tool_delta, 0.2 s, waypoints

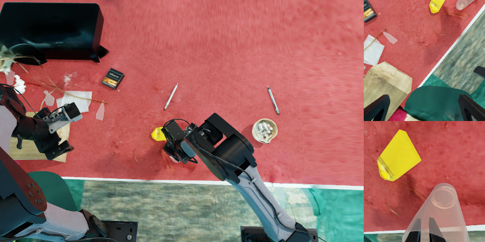R -33 1017 253, -26 95 17, 80 31 -51, 13. L -355 757 234, 23 96 15, 57 -1 -82, 91. Camera 1105, 0 94 35, 100 0 0

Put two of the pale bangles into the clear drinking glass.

R500497478500500500499 L500500500500500500501
